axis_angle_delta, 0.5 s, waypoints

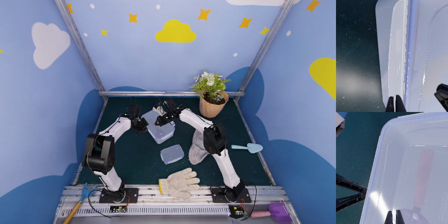R 410 118 101, 7 69 -72, 66 -57 -48, 0. L 375 181 87, 31 -38 -87, 49 -73 49, 0. Camera -124 52 876, 64 -1 -77, 0 -100 1

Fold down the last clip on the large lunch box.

right position: 1.9 -2.8 1.6; rotation: -0.75 0.20 -0.63 10.0
left position: -0.1 0.6 0.0; rotation: 0.68 0.73 0.05 8.5
